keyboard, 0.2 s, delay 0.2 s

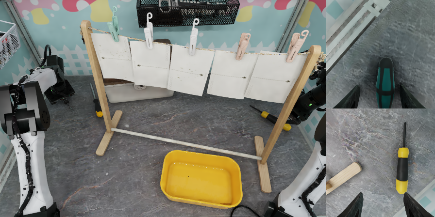R 446 591 490, -24 94 23, 70 1 71, 61. L -468 684 678, -33 87 37, 75 0 66, 61. Camera 698, 0 75 67, 100 0 0

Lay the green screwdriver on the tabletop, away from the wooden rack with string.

L> d11 r25 s8
